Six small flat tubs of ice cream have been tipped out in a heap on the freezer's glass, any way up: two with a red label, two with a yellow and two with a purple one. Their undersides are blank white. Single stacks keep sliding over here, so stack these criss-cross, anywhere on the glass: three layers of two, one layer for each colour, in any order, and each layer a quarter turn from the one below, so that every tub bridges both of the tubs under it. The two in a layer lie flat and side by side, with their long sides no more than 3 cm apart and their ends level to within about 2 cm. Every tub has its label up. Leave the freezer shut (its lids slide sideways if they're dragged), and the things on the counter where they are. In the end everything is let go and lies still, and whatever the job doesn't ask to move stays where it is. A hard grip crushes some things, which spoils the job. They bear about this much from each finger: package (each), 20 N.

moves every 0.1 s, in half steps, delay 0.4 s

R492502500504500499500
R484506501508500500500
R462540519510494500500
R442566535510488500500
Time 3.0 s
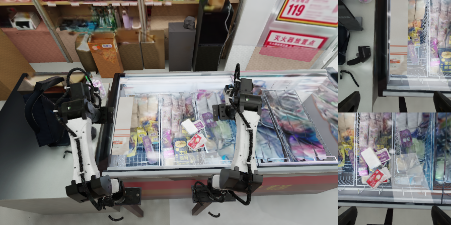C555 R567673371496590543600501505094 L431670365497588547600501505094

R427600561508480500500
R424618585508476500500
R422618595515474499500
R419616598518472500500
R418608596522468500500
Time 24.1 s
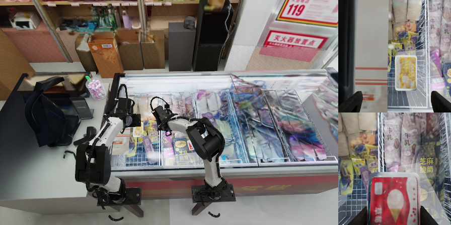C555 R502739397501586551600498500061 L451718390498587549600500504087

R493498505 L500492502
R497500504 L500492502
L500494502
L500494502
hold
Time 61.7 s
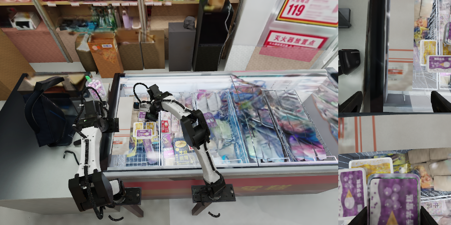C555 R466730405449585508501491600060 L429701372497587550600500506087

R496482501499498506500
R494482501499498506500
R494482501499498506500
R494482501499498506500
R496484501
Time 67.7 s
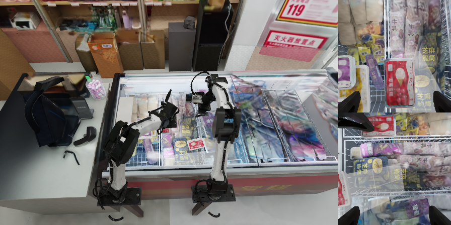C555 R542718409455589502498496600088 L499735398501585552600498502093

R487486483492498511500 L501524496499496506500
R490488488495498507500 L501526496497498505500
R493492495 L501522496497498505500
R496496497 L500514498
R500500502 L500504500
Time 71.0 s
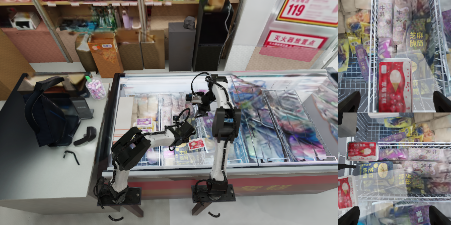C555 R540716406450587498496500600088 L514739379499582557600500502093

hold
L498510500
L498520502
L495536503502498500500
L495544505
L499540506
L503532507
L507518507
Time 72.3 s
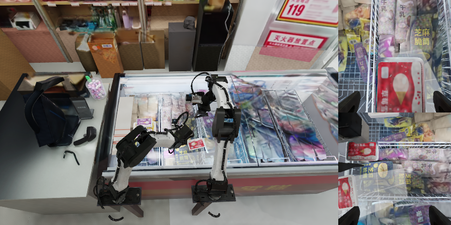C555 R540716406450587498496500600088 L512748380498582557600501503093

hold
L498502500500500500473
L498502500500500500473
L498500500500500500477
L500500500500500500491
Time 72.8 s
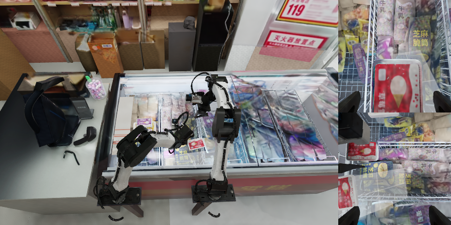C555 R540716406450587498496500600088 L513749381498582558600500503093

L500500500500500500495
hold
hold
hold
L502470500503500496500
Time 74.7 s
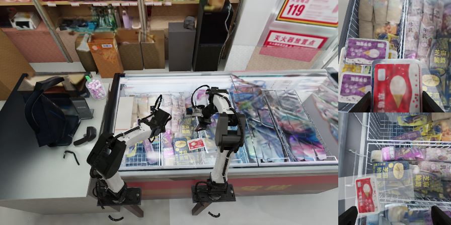C555 R540723386450587493491503600094 L482726388493581558599499514060

R510566482516484499500 L487520522504526493500
R507540505516490499500 L518510520505524493500
R505526505511494498500 L530502514506522491500
R504516499506498499500 L529488516508516491500
R504510493 L525484515508514491500
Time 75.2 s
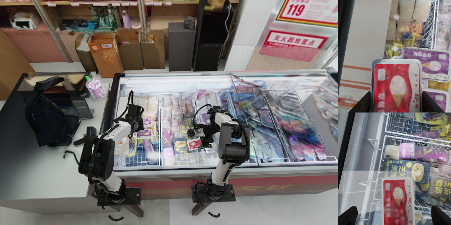C555 R542736367451587493479497598094 L454730391489585552599503516060

R502510490 L524484513505512493500
R502510488 L524486511505512493500
R502506490 L520486510505510493500
R503502496 L516486511505508495500
L511488508505504497500
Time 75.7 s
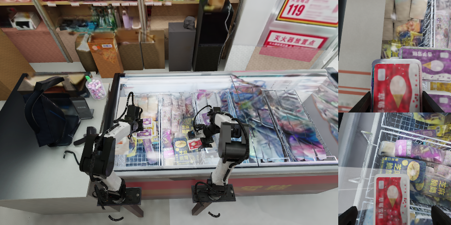C555 R543739369452588496476491597094 L455733392493585552599503510060

L507488507
L503488507
R500496500 L499490506
R500496500 L499490506
R500496500 L499490504
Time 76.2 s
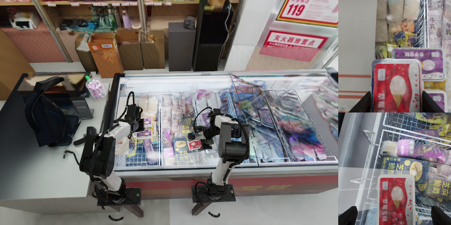C555 R543741368452588496476491597094 L457732392498585553600500505060

R500496500 L501490504
L499490504
L499490504
L499492504
L499492504
L500494502
L500494502
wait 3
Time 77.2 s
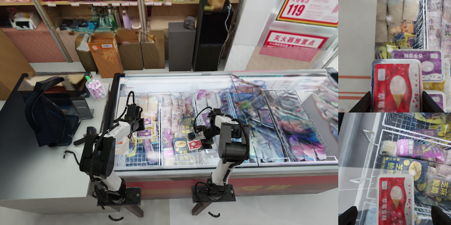C555 R543741368452588496476491597094 L457732393498584554600499505060

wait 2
R500510500 L500510500
R500520500502500502500 L500520500
R502534502503500505500 L500534500502500500500
R502544509507500505500 L500552498
R499546514505500505500 L498564491
R495546515503498507500 L497576485491500502500
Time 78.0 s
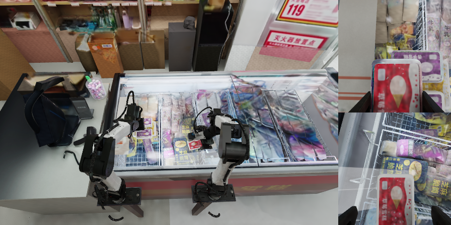C555 R543741368452588496476491597094 L457731393498584555600499505060

R493538515503498507500 L497572483489500504500
R491530513503498507500 L495566483489500504500
R492520509501500506500 L496556481489500504500
R491516506 L496552479489500504500
R491514502499500506500 L495552476487500504500
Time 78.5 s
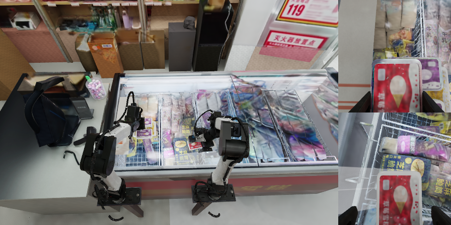C555 R545747368452588498476489597094 L458733396499581559600498505060

R491514502499500506500 L495554475487500504500
R490514500497500505500 L493554472487500504500
R491512502497500505500 L495546475487500504500
R491510502499500506500 L496526487493500503500
R491504502 L500506498
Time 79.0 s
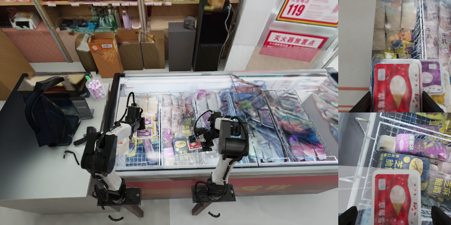C555 R545748369452588499476488596094 L458734397499580560600497505060

R493500503
R496500501
hold
hold
hold
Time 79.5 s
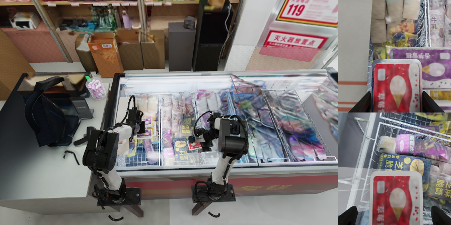C555 R544750369450587499476488596094 L457740394498583556600499505060

hold
hold
R500500498498500500473 L498500500500500500520
R500500498498500500473 L498500500500500500520
R500500498498500500477 L498500500500500500512
R500498498500500500491
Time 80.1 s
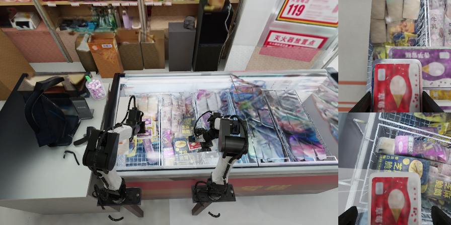C555 R544750369450586499476487596094 L458740394498583556600499505060

R500498498500500500495
hold
hold
hold
R499472504506500499500 L498472498504500499500
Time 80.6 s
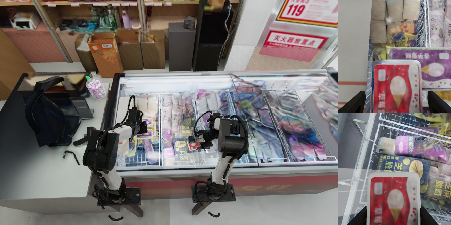C555 R544750369450586499476488596061 L458740394498583556600499505079

R500444508515500499500 L498446498509500498500
R502414511513500498500 L501408504511502498500
R503392515508500500500 L504378511509502498500
R484398517504512501500 L488372508502502500509
R465408520504524503500 L471374502498502500509
R441430511496544507500 L424398485489502502505
R425446509492558511500 L385420475483504503500
R417458518491568513500 L373458474480506500500
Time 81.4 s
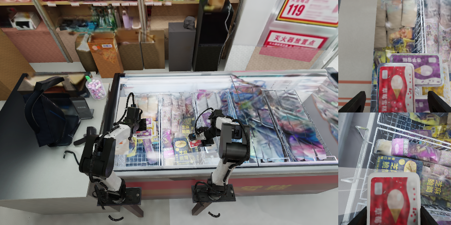C555 R544739372450587504477483596061 L458727396499579561600498505083

R415460536495574513500 L382484476476512497500
R413456558504576511500 L425504475478516496500
R412454572508580510500 L459516480481518492500
R405454587509584508500 L495518483485518491500
R396452602511588508500 L510506490492516490500
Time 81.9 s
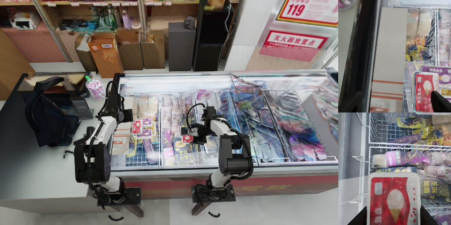C555 R529731369449585510504491599061 L433714396492582556599502512087

R388450610512594511500 L513498495496510491500
R382446619516598511500 L511494496495508493500
R383450615518604512500 L509494496495506493500
R384452609518608512500 L509494496495504493500
R391458605518614514500 L506494499497502493500
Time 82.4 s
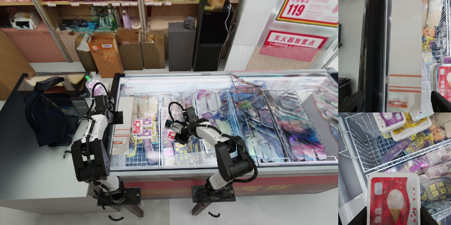C555 R509729374456587523541497591061 L427716393494586551600503506087

R398462602520618514500 L504494501
R423472587518616514500
R447482573516614511500
R482498551515594507500
R504510540516574501500
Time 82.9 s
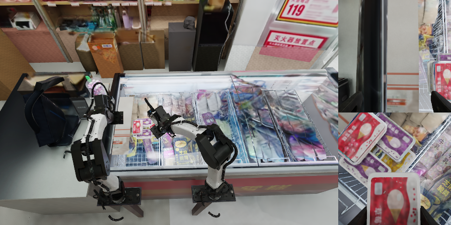C555 R486729384471587539578498563061 L428716393497587550600501504087

R516502530516550499500
R508484532518534500500
R495468534522522504500
R489460536524514505500
R489462535522512504500
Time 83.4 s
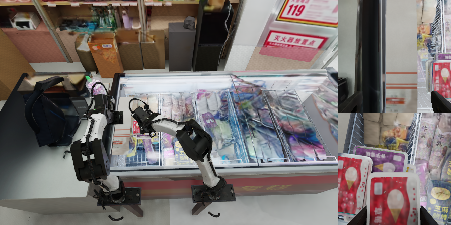C555 R477734390493588546599499517061 L428716393499587549600500503087

R487462534522510502500
R487466532520508502500
R493478523516506501500
R499492516510504500500
R500498510506502499500
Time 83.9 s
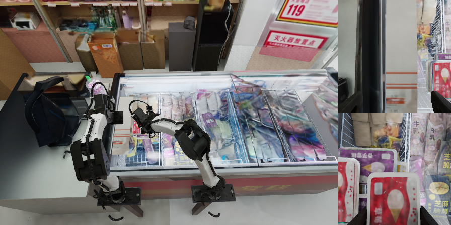C555 R478735391497588548600499508061 L428716393499587549600500503087

R501500506
hold
hold
hold
hold
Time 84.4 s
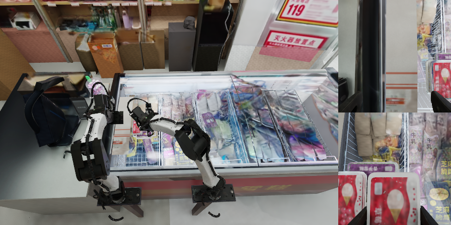C555 R477731394498584555600499505061 L428716393499587549600500503087

R500504498
hold
R500504498
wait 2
R500512498
R498522500
R498536500
R500548500
R503550496
R505546497
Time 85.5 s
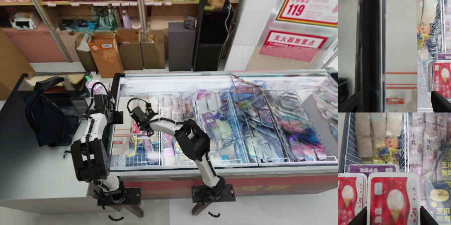C555 R477731395498583555600499504061 L428716393499587549600500503088

R505532497
R502524498
R503516496
R505514495
R507512493
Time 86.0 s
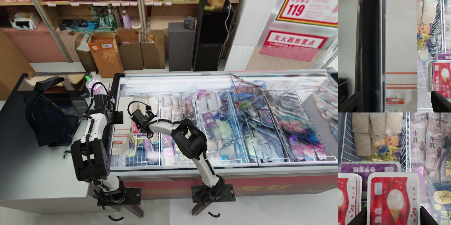C555 R476738395498584555600499504061 L428716393499587549600500503088

R507512493
R507512493
R507512493
R507510493
R505506497
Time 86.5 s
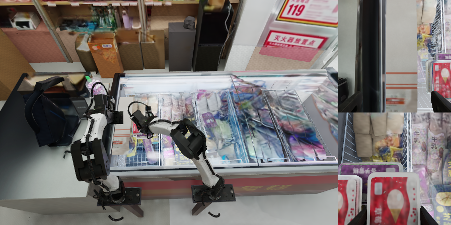C555 R476739395497583556600500504061 L428716393499587549600500503088

R502504498
hold
hold
R500500500498500498510
R500500500498500500510
R502466498502500502507
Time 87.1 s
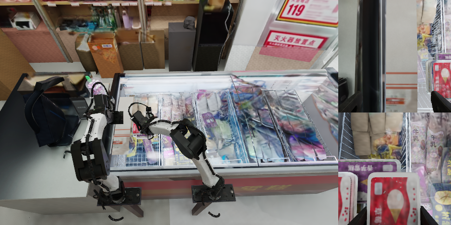C555 R477740395498584555600499505061 L428716393499587549600500503088

R503434496505500505500
R496398501505500507500
R487362505507500507500
R488346508506500509518
R500348502504500509518
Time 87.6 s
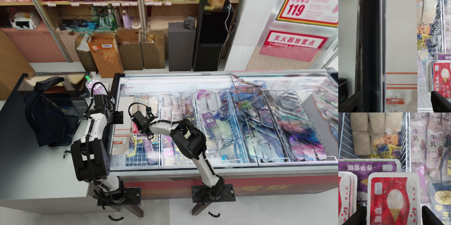C555 R477741395498584555600499505070 L428716393499587549600500503088

R532368492497500505510
R555384491491500502500
R557434489486500499500
R557474491482500496500
R535488489486498497500
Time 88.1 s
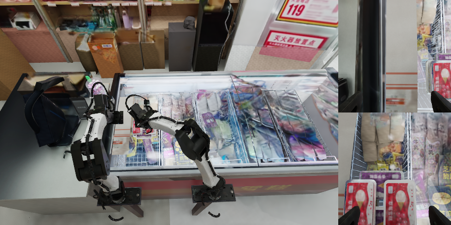C555 R475724396496582557600502505088 L428716393499587549600500503088

R517486485490496498500
R509482485494496501500
R507480487
R506480489
R506480489
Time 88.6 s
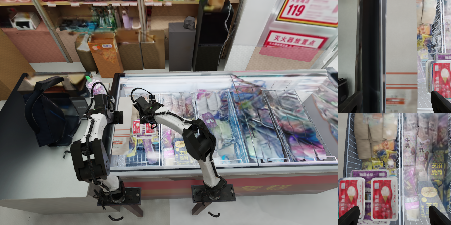C555 R483719397498586551600500504088 L428716393499587549600500503088

R506478491
R505476495
R502478498
R502484502
R501494504
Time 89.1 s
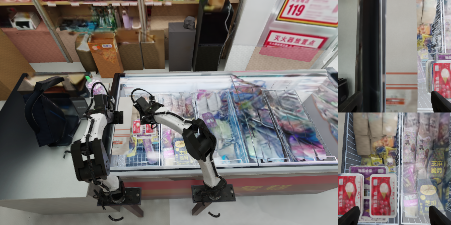C555 R483719395498587549600499505088 L428716393499587549600500503088

R501500504
hold
hold
hold
hold
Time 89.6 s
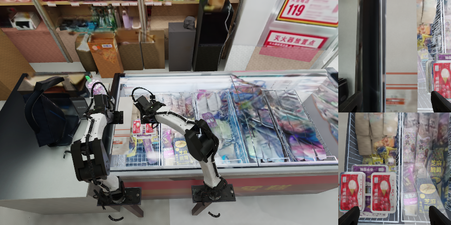C555 R484716395497587549600500505088 L428716393499587549600500503088

hold
hold
hold
hold
hold
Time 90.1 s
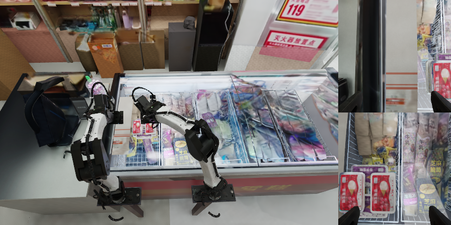C555 R484716395497587549600500505088 L428716393499587549600500503088

hold
hold
hold
hold
hold
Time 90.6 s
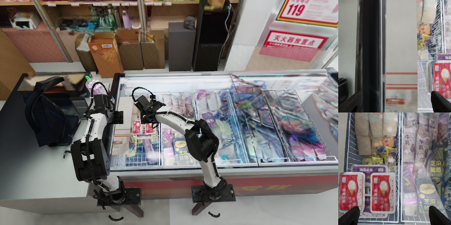C555 R484716395497587549600500505088 L428716393499587549600500503088

hold
hold
hold
hold
hold
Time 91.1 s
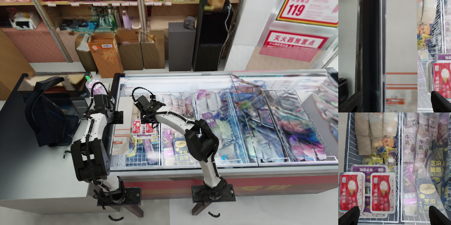C555 R484716395497587549600500505088 L428716393499587549600500503088

done
